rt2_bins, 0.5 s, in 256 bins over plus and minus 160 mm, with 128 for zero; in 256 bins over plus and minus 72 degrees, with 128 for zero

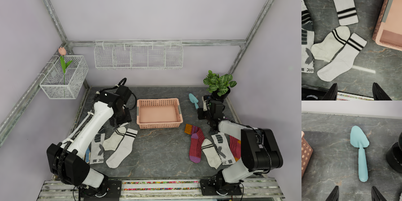R 430 -283 103, 80 8 -59, 9 -100 0, 47. L 274 198 217, 20 -1 -98, 28 -96 7, 51. Camera -119 58 870, 64 -1 -77, -1 -100 0

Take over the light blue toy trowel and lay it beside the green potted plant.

1 128 128 128 128 128 128 126 128 128 128 128 128 128 114
